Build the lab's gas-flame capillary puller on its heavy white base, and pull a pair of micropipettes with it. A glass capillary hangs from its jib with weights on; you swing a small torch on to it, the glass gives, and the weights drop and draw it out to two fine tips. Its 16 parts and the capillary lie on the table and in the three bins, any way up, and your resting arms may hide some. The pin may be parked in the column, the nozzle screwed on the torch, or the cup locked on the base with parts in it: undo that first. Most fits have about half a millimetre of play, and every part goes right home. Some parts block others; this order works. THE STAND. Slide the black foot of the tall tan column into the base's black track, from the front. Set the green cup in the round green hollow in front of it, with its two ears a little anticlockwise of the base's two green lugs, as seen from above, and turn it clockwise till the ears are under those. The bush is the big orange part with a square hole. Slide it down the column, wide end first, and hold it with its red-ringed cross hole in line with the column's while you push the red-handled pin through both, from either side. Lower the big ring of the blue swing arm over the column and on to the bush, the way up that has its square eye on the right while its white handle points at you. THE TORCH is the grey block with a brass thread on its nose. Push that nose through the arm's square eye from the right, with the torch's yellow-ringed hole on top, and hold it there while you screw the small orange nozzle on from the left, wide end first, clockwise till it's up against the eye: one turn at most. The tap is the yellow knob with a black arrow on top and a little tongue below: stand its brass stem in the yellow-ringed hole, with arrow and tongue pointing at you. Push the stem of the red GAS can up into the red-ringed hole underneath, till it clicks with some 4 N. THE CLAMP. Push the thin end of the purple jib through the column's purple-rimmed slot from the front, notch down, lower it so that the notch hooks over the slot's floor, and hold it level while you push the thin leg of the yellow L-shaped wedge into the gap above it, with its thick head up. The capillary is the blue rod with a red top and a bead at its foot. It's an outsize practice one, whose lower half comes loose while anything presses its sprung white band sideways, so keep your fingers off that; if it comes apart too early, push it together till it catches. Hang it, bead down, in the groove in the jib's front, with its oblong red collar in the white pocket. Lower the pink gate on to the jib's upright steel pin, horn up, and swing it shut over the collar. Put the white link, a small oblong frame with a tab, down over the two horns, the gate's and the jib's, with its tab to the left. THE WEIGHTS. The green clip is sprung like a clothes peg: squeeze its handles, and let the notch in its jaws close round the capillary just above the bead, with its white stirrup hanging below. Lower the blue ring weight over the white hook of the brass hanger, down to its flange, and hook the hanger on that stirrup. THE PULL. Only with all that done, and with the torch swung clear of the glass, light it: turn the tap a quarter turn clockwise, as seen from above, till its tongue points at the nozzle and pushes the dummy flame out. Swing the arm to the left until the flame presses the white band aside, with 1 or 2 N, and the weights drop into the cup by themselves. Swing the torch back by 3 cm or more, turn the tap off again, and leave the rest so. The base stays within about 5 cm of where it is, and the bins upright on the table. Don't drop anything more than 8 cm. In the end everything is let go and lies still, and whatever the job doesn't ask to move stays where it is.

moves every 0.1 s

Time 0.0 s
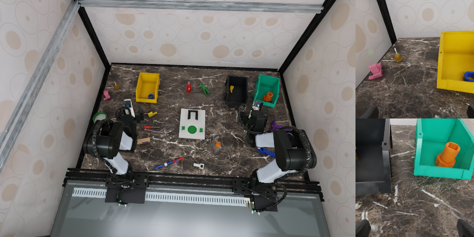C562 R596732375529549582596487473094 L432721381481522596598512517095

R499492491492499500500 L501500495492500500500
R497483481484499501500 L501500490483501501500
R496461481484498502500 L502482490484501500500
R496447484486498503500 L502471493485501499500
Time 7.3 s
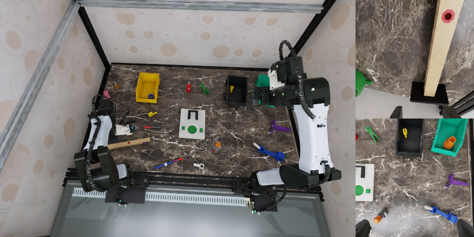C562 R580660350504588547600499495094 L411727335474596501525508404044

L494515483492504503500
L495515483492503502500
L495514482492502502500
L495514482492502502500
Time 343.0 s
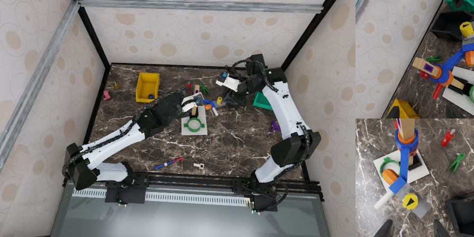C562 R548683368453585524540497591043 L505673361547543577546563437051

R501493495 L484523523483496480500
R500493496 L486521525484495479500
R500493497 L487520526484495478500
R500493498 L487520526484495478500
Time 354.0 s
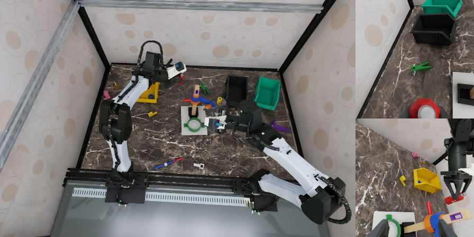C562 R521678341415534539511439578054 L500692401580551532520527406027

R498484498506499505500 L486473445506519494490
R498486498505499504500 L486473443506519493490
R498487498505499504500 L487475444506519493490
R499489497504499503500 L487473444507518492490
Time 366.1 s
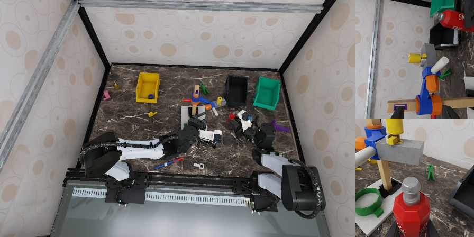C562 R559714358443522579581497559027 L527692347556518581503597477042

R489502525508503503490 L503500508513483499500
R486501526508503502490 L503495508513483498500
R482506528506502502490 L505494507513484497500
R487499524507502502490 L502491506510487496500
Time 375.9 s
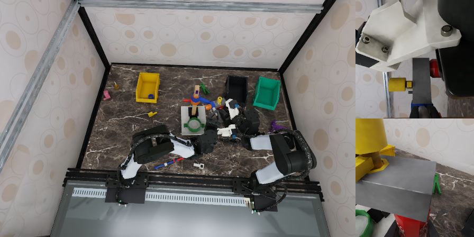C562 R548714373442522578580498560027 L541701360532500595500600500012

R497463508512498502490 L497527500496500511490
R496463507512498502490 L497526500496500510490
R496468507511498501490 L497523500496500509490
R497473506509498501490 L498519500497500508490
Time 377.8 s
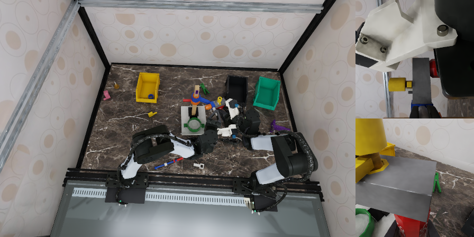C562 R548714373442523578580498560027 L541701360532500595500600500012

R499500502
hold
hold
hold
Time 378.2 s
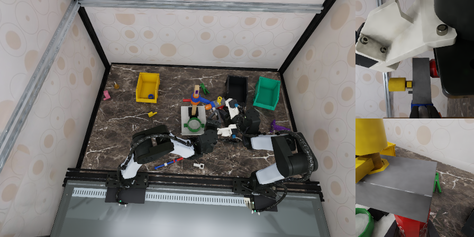C562 R548714373441524577579498561027 L541701360531500595500600500012

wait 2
L500490500501500496490
L500480501503500492490
L500481500503500493490
L501482500502500494490
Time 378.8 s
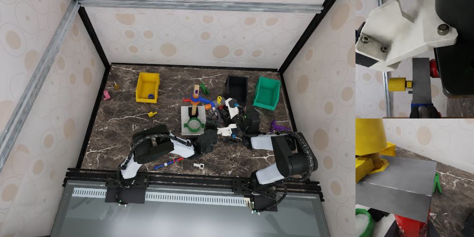C562 R548714373441524577579498561027 L541701360531500595501600500012

L501484500502500495490
L501484500502500495490
L501488500502500496490
L501491499501500498490
L501494499
L502497498501500500490
L502500498500501501490
L502501498
L501501498
L502501498
L502501498
L502501498
L502501498
L501501498
hold
R501500500499500500520 L501492500501500497539
R501500500499500500520 L501482502503500493539
R501500500499500500518 L501480500503500492528
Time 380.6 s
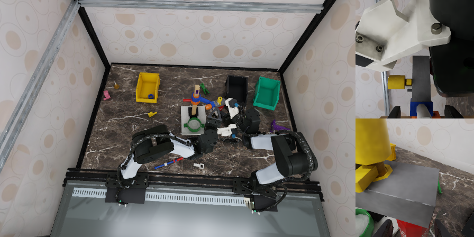C562 R548714373441523577579498561045 L541702360531501595500600499049

L501478498504501492500
L500480493503500493500
L497482490503499494500
R500502499 L493485481503499496500
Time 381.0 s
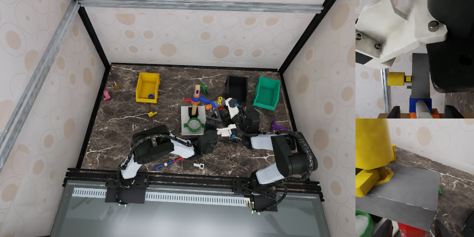C562 R548714373441523577579498561045 L540703359530502596500600498049

R500502498 L490487474503499497500
R503502493499499500500 L489484468503500496500
R506501489 L489476468503500494500
R505502488499498499500 L491470478504499491500
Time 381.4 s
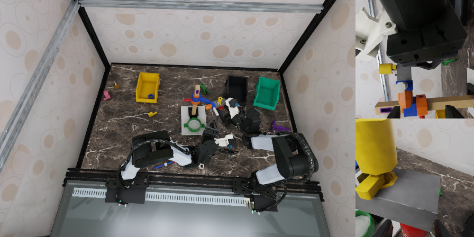C562 R548712373440522577579497562045 L537708349530505595493600497049

R508505482497498499500 L493470482504500491500
R510509480495498499500 L495474485503500492500
R511511478495499499500 L496477485503501493500
R510510481496499499500 L499475489503501492500
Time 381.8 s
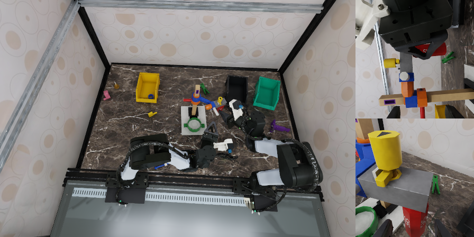C562 R551710369440521577578497562045 L536707345530504595493600498049

R508510484496499499500 L499474495503501492500
R507510487496500499500 L499474498503500492500
R507509487497500499500 L499473499503500492500
R507509487497500499500 L499474499503501492500
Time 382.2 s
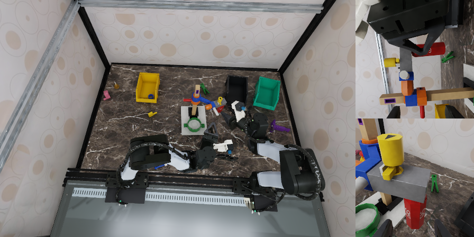C562 R553709366440521577579497562045 L535707344530504595493600498049

R508509488497500499500 L500474499503501492500
R506509489497500499500 L500476499503501492500
R504511490497500499500 L501484499502501494500
R502513492496500499500 L501492499501501497500
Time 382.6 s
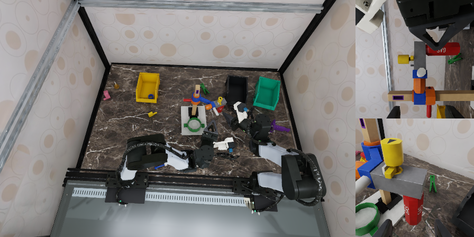C562 R555708365441520578579496561045 L535701344530500595500600500049

R501514493496500499500 L502497499
R501513494496500499500 L502499499
R501513494496500499500 L502500499
R501510495497500499500
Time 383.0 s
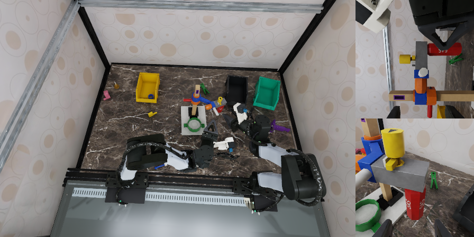C562 R555710364441522577579498561045 L535701344530500595500600500049

R501506497
R501502499
hold
hold
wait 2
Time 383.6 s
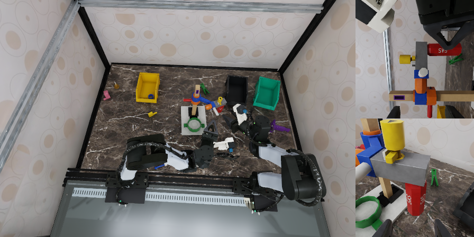C562 R555711363441523577579498561045 L535701344530500595500600500049

R504502499497503502492 L487507497493499500487
R509505498493506504492 L475515493486498500487
R509505498493506505495 L472517493485498501492
R512507499491508506500 L466524500482497500500
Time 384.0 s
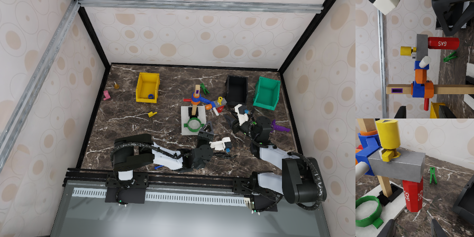C562 R557711362442524578581501559038 L530699342531508595505599490036

R513510499489510507500 L461534507479496501500
R512509499490509506500 L465536508481497503500
R516509498488512508500 L461534510480496501500
R522509497486516509500 L459534510478496500500
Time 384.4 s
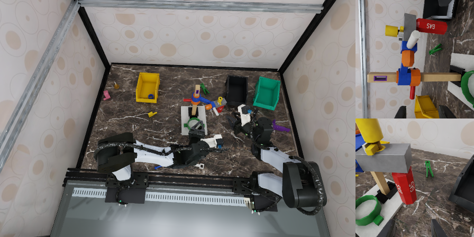C562 R560712361448528580585511552038 L521703344530523592509596473036

R518508497488514508500 L466530507482497502500
R520509496486515509500 L464529507481497501500
R523513496484516510500 L461531506478498500500
R520512497487514508500 L467529505482498502500
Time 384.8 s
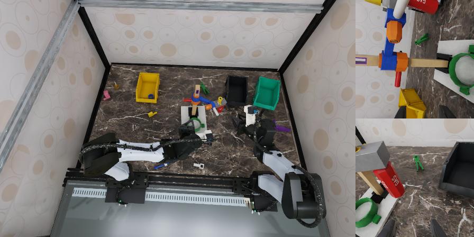C562 R566713360456532584590522538038 L510707347529538588514589457036

R520511496486515509500 L464527506481498501500
R521511495485516510500 L464530505479499500500
R528510494484519511500 L456533506475498500500
R530508495484521511500 L453532507473498499500
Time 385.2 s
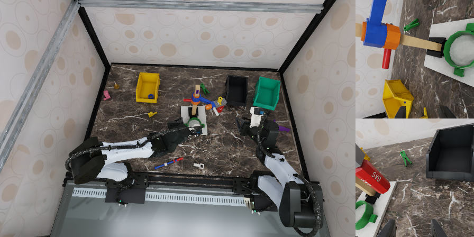C562 R572715358466539585592534521038 L499710351529552581520579442036

R522507498487516508500 L469528500479500500500
R522504501488517506500 L470531498478502500500
R525500503489520505500 L467533497477502500500
R522496505493517503500 L471528499481501501500
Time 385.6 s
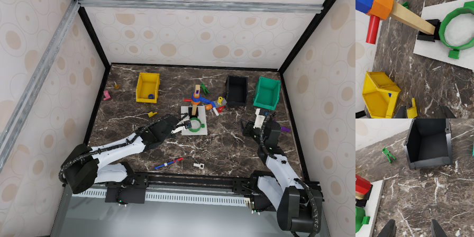C562 R578718356477548584591541502038 L488714354529565571526566429036

R523495505493519502500 L470525499481502500500
R524497505491521501500 L470526498479503499500
R520495506493517501500 L472523499482502500500
R521495506493518501500 L472521499481502499500
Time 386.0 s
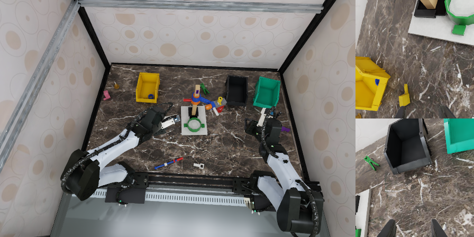C562 R584718357490555583589542484038 L478719356529574560530553420036

R521499505491519501500 L473519499480504497500
R518498504492517500500 L476515501483503498500
R519497504492518500500 L476513507483502496500
R521498504492519500500 L478514508482502494500
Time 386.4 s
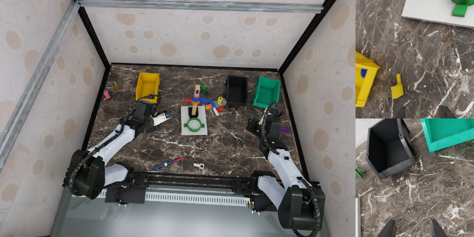C562 R589719357501562579585540467038 L468722359531582549534538414036

R519498504493517500500 L480513509485501495500
R519498504492518500500 L482516513485500493500
R519498503492519500500 L486519517485500490500
R517497503493517500500 L487518518486499490500
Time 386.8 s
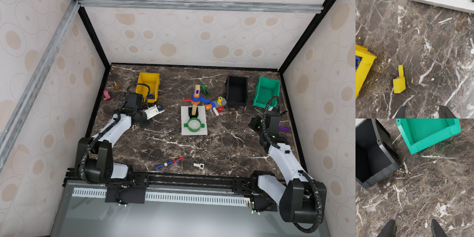C562 R593720357512569572579537451038 L461726365534585540542524412036

R520498502492518500500 L484519520486498490500
R522499501491520500500 L485519520485498489500
R520498502492518500500 L488517516487499490500
R521499501491519499500 L486518514488498492500
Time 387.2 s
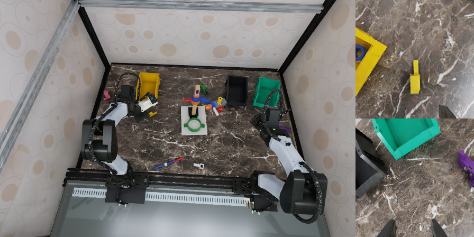C562 R598720358521575563570533437038 L454730374539586533549511413036

R523500499489521499500 L488517510489498493500
R526500500488524499500 L493513507491499495500
R528500498487526499500 L495511501493500497500
R529501496486526499500 L501508494494502497500
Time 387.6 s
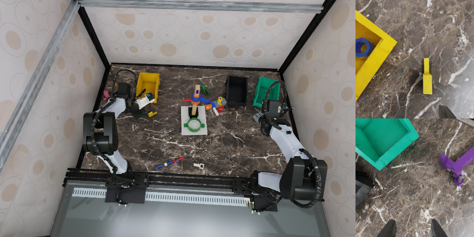C562 R603720360531582549556526421038 L452732378541586531551506414036

R529502494485526499500 L502507493494502497500
R529503492485526498500 L501507494494502498500
R528504491484526498500 L501507494494501498500
R527503490484526498500 L500507495495501498500
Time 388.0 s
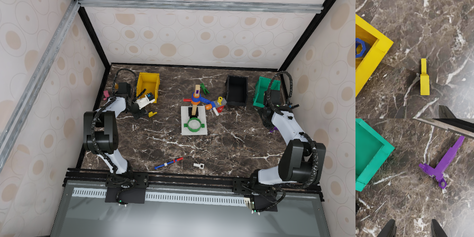C562 R610721361538588530536516408038 L452733377542586528550503414036

R527503489483526498500 L500505495497501499500
R527502488483526497500 L499503497
R526502486482526497500
R525502485481526497500
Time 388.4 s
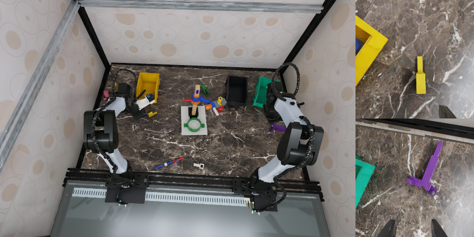C562 R617722362541591509513505401038 L452734376543586526550501413036

R525502484480525497500
R525502486481524497500
R525502487482523497500
R523508487484518497500
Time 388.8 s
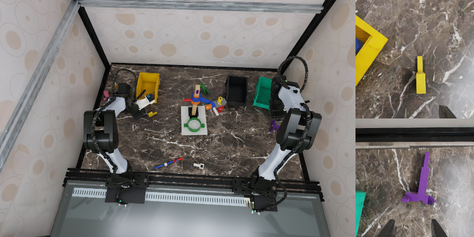C562 R625724364539592491490494401038 L452734376543586526550501413036

R520513487487513497500
R516515486489509496500
R514513489490506496500
R511507492492504496500
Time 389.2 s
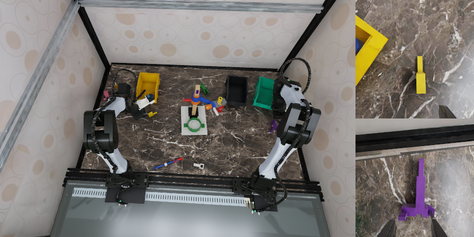C562 R629728363537591482481489402038 L452734376543586526550501413036

R510507492493503496500
R509506490493502496500
R508508489493501496500
R507511488492501496500
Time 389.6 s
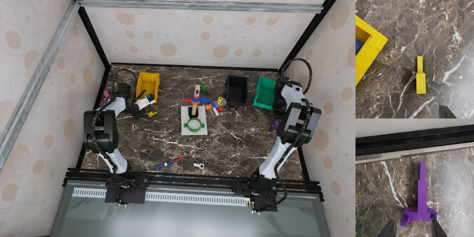C562 R630729364537591482480489403038 L452734376543586526550501413036

R507513486491500497500
R507514485491500497500
R506512486491500497500
R505509487491500497500
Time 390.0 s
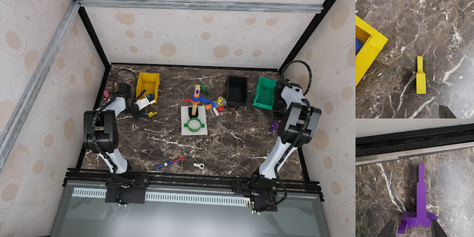C562 R631732363536591482479489403038 L452733376543586526550501413036

R504507488491499497500
R504506488491499497500
R504506488491499497500
R504506487491499497500
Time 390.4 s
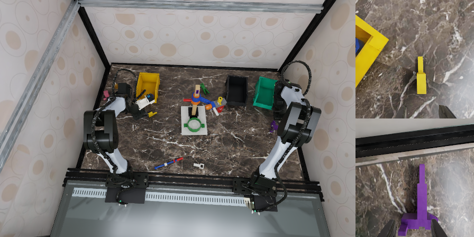C562 R631732363537591481479488403038 L452733376543586526550502413036

R503504488492500497500
R501502490494500498500
R501499493496500499500
R500499496
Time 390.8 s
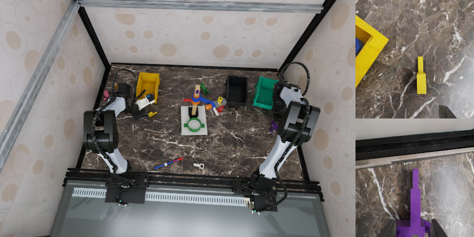C562 R632733360539589476479483404038 L452733376543586526550502413036

R499500498
hold
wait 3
R502504502 L503504502
R504507502502500500500 L505507505501499500500
